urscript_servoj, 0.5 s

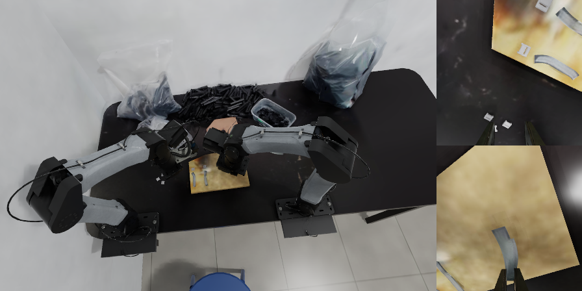R joints 59 94 60 -53 0 85, 148 -64 52, 3 4 -100, -43 -90 -5, 9. L joints -44 79 49 -55 0 18, 167 145 69, 7 -7 -100, -89 -46 -3, 30. Camera -173 3 854, 47 -3 -88, -10 -100 -2
servoj([1.0356, 1.6415, 1.0467, -0.9246, 0.0055, 1.4794]) # right
rq_move(231) # right
servoj([-0.7729, 1.3771, 0.8593, -0.9583, 0.0046, 0.3202]) # left
rq_move(172) # left

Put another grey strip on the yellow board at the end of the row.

servoj([1.1860, 1.8246, 1.1937, -0.9152, 0.0041, 1.2662]) # right
rq_move(255) # right
servoj([-0.6567, 1.2702, 0.6267, -0.8574, -0.0106, 1.0388]) # left
